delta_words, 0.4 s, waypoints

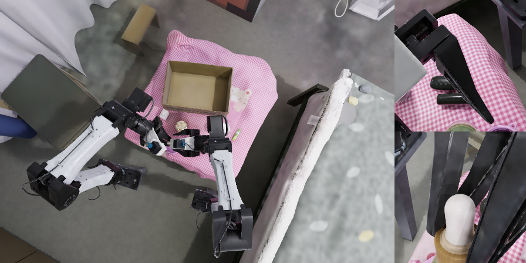R -81 780 79, -88 46 6, 0 -13 99, 56. L -106 737 77, 69 61 -39, -67 33 -67, 19. Camera 930, 0 99 16, 100 0 0

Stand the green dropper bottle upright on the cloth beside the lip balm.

R right 1 down 1 away 1 tipright 1 close 1 L right 0 tipaway 0 close 19
